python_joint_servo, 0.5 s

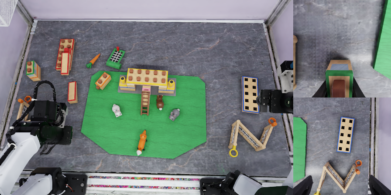R joints -29 75 73 -67 -11 -27, 268 -410 197, 41 0 -91, 0 -100 0, 91. L joints 1 63 28 -45 0 2, 176 305 19, 17 -1 -99, -2 -100 0, 31. Camera -1 -28 863, 38 3 -93, 3 -100 -2
right.servo_j([-0.498, 1.305, 1.275, -1.163, -0.197, -0.473])
right.gripper.move(0.091)
left.servo_j([0.025, 1.094, 0.480, -0.779, 0.009, 0.040])
left.gripper.move(0.031)

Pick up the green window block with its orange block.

right.gripper.move(0.092)
left.servo_j([-0.010, 1.102, 0.624, -0.917, 0.007, 0.034])
left.gripper.move(0.000)
